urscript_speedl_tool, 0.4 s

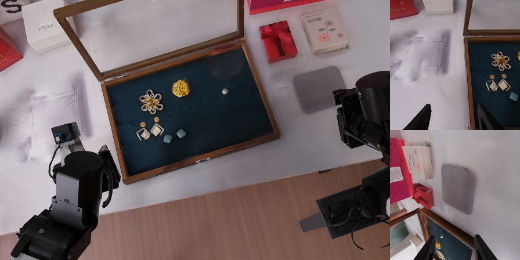R 224 752 276, -18 78 60, 22 63 -75, 49. L -273 733 180, -20 67 71, 96 0 27, 60. Camera 855, -8 95 29, 100 9 0

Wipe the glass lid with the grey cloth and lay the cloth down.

speedl(in_tool([0.000, 0.000, -0.001, 0.00, 0.00, 0.00]), a=5) # right
rq_move(121) # right
speedl(in_tool([0.000, 0.000, 0.000, 0.00, 0.00, 0.00]), a=5) # left
rq_move(94) # left
